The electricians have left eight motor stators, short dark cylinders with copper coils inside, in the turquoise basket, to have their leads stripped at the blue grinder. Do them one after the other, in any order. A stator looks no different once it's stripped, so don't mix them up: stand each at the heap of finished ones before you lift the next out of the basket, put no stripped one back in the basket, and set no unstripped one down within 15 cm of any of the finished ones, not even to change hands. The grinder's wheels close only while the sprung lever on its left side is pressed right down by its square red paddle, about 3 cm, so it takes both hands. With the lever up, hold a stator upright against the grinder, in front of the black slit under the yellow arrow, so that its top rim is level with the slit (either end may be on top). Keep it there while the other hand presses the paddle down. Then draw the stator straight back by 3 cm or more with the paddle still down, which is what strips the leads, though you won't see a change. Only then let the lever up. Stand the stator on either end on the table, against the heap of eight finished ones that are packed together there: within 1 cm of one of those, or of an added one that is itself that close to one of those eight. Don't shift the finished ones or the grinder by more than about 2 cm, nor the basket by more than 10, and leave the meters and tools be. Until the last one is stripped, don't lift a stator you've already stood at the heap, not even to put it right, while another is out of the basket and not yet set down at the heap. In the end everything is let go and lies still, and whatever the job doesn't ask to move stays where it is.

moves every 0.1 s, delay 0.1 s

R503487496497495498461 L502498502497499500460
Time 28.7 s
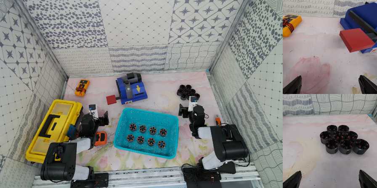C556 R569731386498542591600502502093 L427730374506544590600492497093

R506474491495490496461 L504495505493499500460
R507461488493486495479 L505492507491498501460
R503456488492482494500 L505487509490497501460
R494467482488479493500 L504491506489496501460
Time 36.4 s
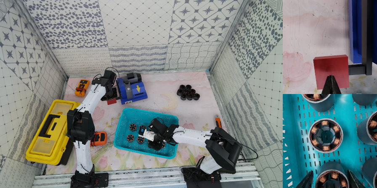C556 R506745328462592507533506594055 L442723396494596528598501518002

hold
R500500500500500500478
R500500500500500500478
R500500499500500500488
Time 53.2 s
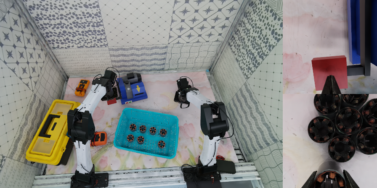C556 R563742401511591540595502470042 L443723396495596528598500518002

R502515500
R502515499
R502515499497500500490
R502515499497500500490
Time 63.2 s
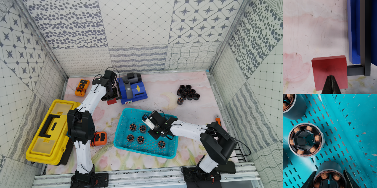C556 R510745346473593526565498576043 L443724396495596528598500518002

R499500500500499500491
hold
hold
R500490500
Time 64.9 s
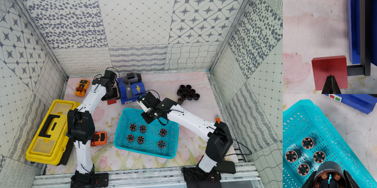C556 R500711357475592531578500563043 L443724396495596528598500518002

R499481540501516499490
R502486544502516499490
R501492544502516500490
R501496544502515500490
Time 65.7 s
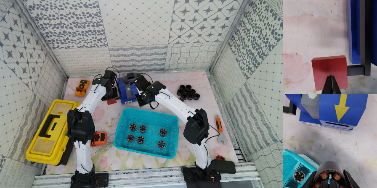C556 R496713383484592535591500541043 L443724396495596528598500518002

R496523524505514502490
R494519521506512502490
R495515517507510503490
R497508514506508502490
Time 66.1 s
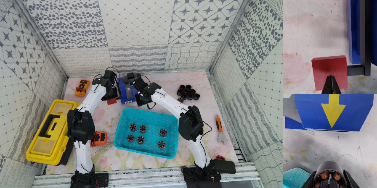C556 R495723388488593535595500531043 L443724396495596528598500518002

R497506513506506501490
R497504515505504501490
R497503515505503501490
R498503514505503501490
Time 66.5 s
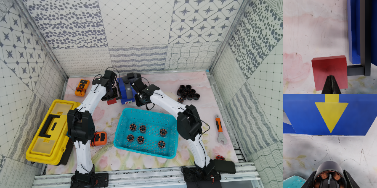C556 R494727390489592536596501528043 L443724396495596528598500518002

R498501513505503501490
R498499513505503501490
R499500513505503501490
R499501513504503500490
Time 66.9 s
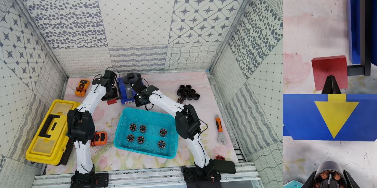C556 R493730391488592537596501528043 L443724396495596528598500518002

R499498512504502500490
R499495510504502500490
R499490510505502501490
R499486510506502502490
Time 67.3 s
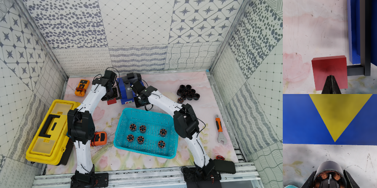C556 R493734391489593536596500528043 L443724396495596528598500518002

R499486510506502502490
R499486510506502501490
R499487508505502501490
R500487506504502501490
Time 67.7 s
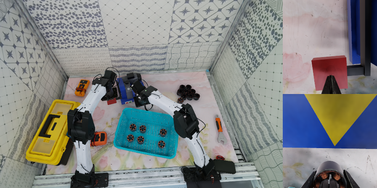C556 R493733393489592537596500528043 L443724396495596528598500518002

R500489505503502501490
R500492503
R500493501
R500495500
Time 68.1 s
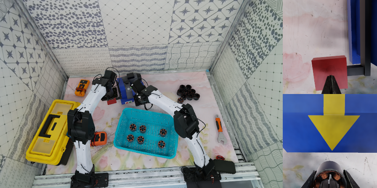C556 R493732394489591540596500526043 L443724396495596528598500518002

R500496499
R500496499
R500497499
R500496499
R500497499
R500497499
R500497500
R500497500
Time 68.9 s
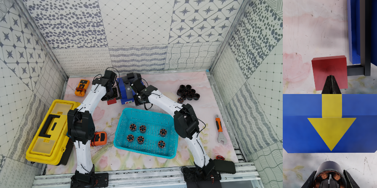C556 R493731394489591540597500526043 L443724396495596528598500518002

R500499499
R501500499
R501501499
R501502499
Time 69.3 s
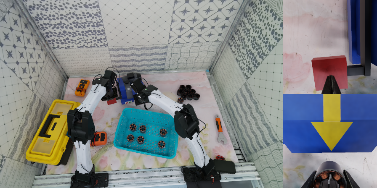C556 R493730394489591541597500526043 L443724396495596528598500518002

R500503499
R500502499
R500503506
R500504513 L500500500
R498505516 L500501500
R498514517
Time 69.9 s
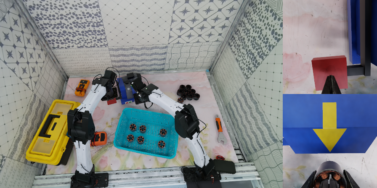C556 R492726396488590543597502525043 L443724396495596528598500518002

R498527509495498497490
R499533504493498495490
R498532503494498496490
R498529503495498497490
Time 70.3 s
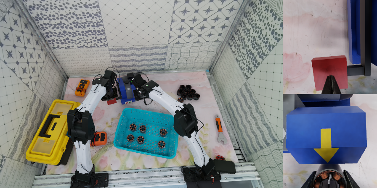C556 R492724400488589543597502524043 L443724396495596528598500518002

R498527502496498498490 L500506500
R498526502497498498490 L500510500
R497526502497498498490 L500519501
R498526502497499498490 L500524503
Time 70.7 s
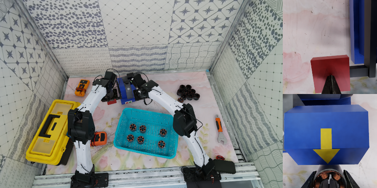C556 R492725400488590542597501525043 L443726395494596527598501518002

R498525502497499498490 L501529504
R498524502497499498490 L501530504
R498524502497499498490 L502523504
R498524502497499499490 L502522503
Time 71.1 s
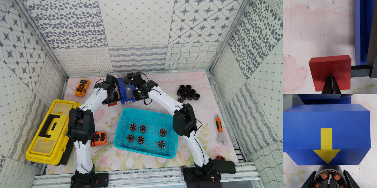C556 R492725400488590542597501525043 L443734396494596528598501518002

R498524502497499499490 L502523502
R497524502497499499490 L502526502
R497524502497499499490 L502526501
R498524502497499499490 L502529501
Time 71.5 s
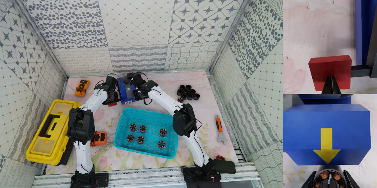C556 R492725400488590542597501525043 L443735396494595530598500518002

R498524502497499499490 L502532501
R497524502 L502535501
R498524502 L502538501
R498524502 L502541501
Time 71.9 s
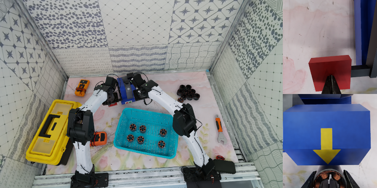C556 R492725400488590542597501525043 L443735396494595531598500518002

R498524502 L502542501497501500500
R498524502 L502542501497501500500
R498524502 L502542501496501501500
R498524502 L502542501496501501500
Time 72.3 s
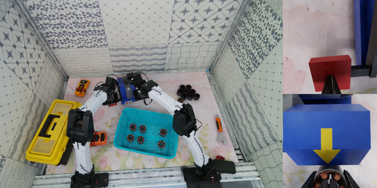C556 R492725400488590542597501525043 L443735396495594533598499518002

R498524502 L502542501495501501500
R498524502 L502542501495501501500
R497524502 L502542501495501500500
R498524502 L502542502495501500500
R497524502 L502542501495501500500
R499517500 L502531501495501500500
R500510497 L502520501495501500500
R501505493 L502509501495501500500
R502499489 L502498501496501500500
R503504485 L502490501497501500500
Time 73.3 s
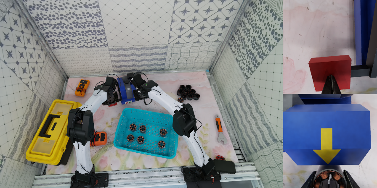C556 R492725400488590542597501525043 L443735396494595531598500518002

R503507482497499499490 L502485502
R505509480497500499490 L502485502
R501500487 L502492501
R496487494503500503490 L501494499
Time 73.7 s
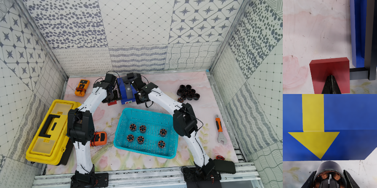C556 R495732396493593537597498525043 L443729396494595531598500518002

R493479499505500504490 L501495499
R494478498504500504490 L501493499
R495482496503500503490 L501493498
R496484496503500503490 L501494498
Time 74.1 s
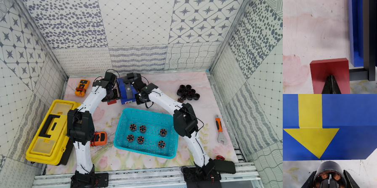C556 R495732396492592538597498525043 L443726397494595530598500518002

R496486496502500502490 L501492499
R497491497 L501489501
R498497499 L501491502
L501494502
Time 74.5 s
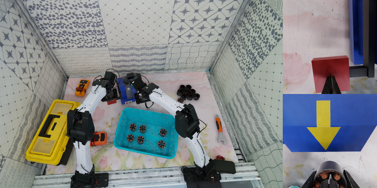C556 R494727395489591540597500525043 L443725396494595529598501518002

L501496501
L501496501
L501496502
L501496502
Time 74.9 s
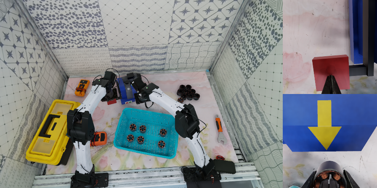C556 R494727395489591540597500525043 L442724396494596529598501518002

L502497502
L502498501
hold
R501502500
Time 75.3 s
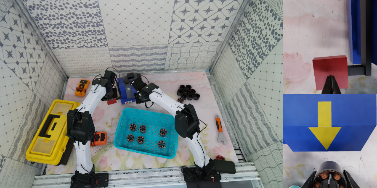C556 R494727395489591540597500525043 L443723396494596529598501518002

R501503500
R501503500
R501503500
R501503500
R501503500
R501503500
R501503500
R501503500
R501503500
R501503500
R500503500
R501503500
R501503500
R500502500
R500503500
R498510506 L500501500
R496517511
R495517515
R493510517
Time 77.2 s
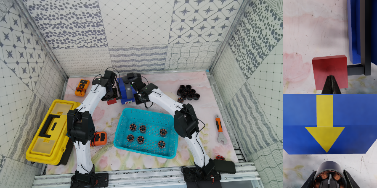C556 R493731395490592539597499525043 L443723396494596529598500518002

R493498515502499501490
R495491513503499502490
R498492507 L500501500
R499496503 L500502500
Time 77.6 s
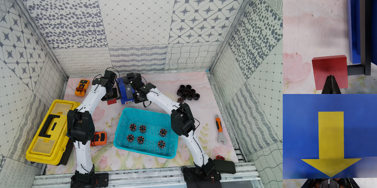C556 R491733399490591540597500525043 L443723396494596529598500518002

R498497502 L500507500
R498497502 L499511500
R498497502 L499522499
R499497502 L499529499
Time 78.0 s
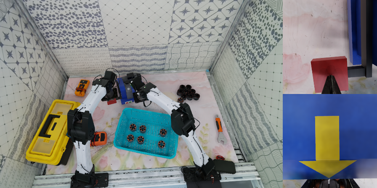C556 R492733400490591540597500525043 L443725396494596529598500518002

R498497502 L500534500
R498497502 L501534501
R498497502 L501527500
R498498502 L501527500
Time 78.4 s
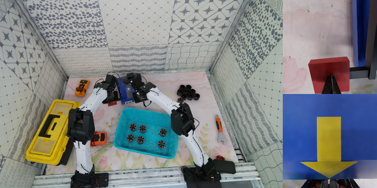C556 R492732400490591539597499526043 L443732396494595530598500518002

R498498501 L501529499
R498498501 L501531499
R498498502 L501529498
R498498502 L501531498497500500500
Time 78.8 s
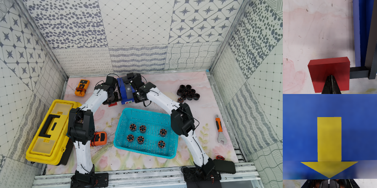C556 R492732400490591539597499526043 L443735397494595531598500518002

R498498501 L501533498496500500500
R498498501 L501536498496500500500
R498498501 L501539498496500500500
R498498502 L501542498496500500500
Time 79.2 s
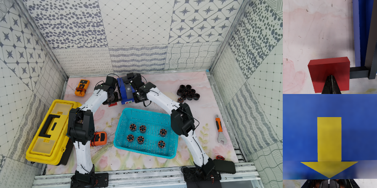C556 R492732400490591539597499526043 L443735397494595532598500518002

R498498501 L501543498496500500500
R498498501 L501543498496500500500
R498498501 L501543498495500500500
R499498502 L501543498495500500500
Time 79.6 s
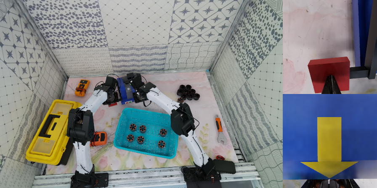C556 R492732400490591539597499526043 L443735397494594533598500518002

R499498502 L501543498495500500500
R499498501 L501543498495500501500
R498498501 L501543498495500501500
R499498501 L501543498495500500500
R499498502 L501543498495500500500
R499498502 L501543498495500500500
R499498502 L501543498495500501500
R499498502 L501543498495500501500
R499498501 L501543498495500500500
R499498501 L501543498495500500500
R499498501 L501543498495500500500
R501499494498500499490 L501543498495500501500
R504500487495500497490 L501543498495500501500
R506500478492500495490 L501543498495500500500
R510500470489500492490 L501543498495500500500
R513500463487500490490 L501543498495500500500
R515501457485500489490 L501543498495500501500
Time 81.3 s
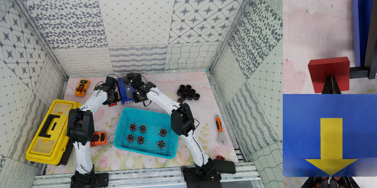C556 R491732399490592538597500526043 L443735397494594533598500518002

R517502456484500488490 L501543498495500501500
R519498458485500488490 L501543498495500500500
R524484468490501491490 L501543498495500500500
R528473476494501494490 L501543498495500500500
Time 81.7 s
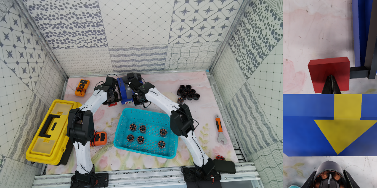C556 R492732393494595532596497527043 L443735397494594533598500518002

R540470480495501495490 L501543498495500500500
R550473482495501495490 L501543498495500501500
R559485483493501493490 L501528498495500501500
R560496485492501493490 L501513498495500501500
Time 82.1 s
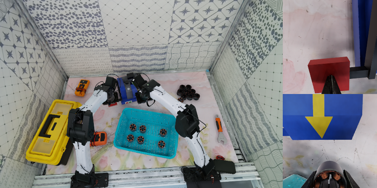C556 R499722392492594534597499525043 L443735397494594533598500518002

R556503483493499493490 L501499498495500500500
R553503482493498494490 L501485498495500500500
R551501482495497496490 L501472498496500500500
R548498484496497497490 L501467498
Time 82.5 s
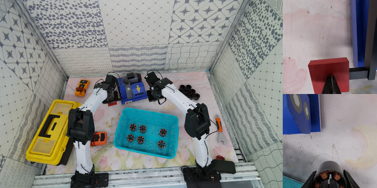C556 R516722394495594533598497522043 L443730397495595531598500517002

R548499484497497497490 L499482493496500501500
R547502486497497497490 L498497489494499501500
R548505485496498498490 L497505488494499501500
R547507485495497498490 L498504492496499501500
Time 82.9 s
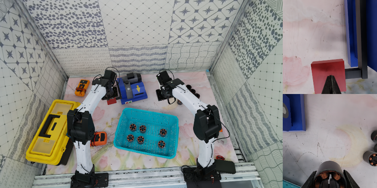C556 R530720395494593537598498522043 L443723398495595532598500517002

R546507484495497498490 L499502495497499500500
R544508484496497498490 L499502495
R543508483496497499490 L499502496
R542509483495497499490
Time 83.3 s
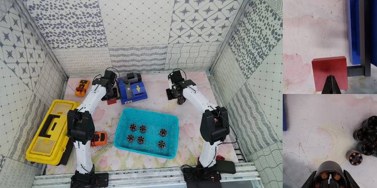C556 R545721397494592539598498520043 L443724397494595529598501517002

R541511485495496500490
R539514485495496500490
R537520484495496500490
R534523484495496501490
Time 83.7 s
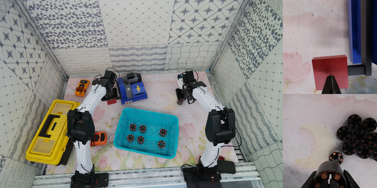C556 R559723399494591542598498519043 L443724396494596528598500518002

R531527485495496501490
R529529487496496502490
R525534488496496502490
R520537488495496502490
